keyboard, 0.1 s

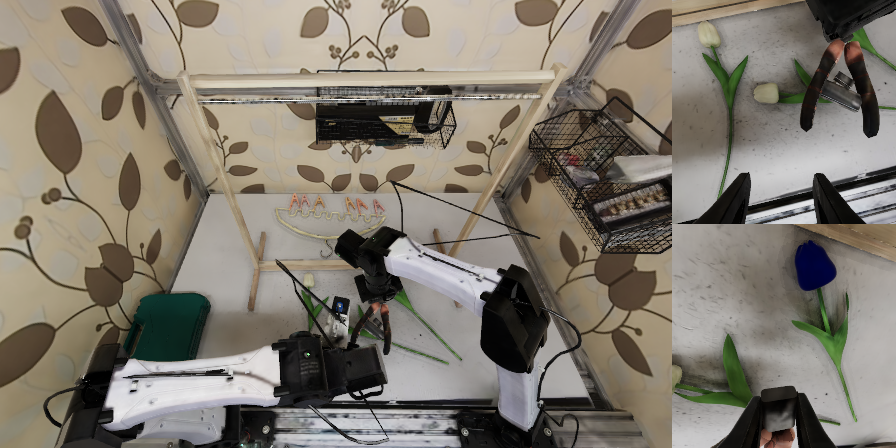R 110 708 342, 15 98 11, 96 -17 23, 24. L -2 642 189, 14 84 52, 97 -2 -23, 47. Camera 802, 0 77 64, 100 0 0

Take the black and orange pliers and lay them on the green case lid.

R> a2 x24 L> d15 s3 e1 x2
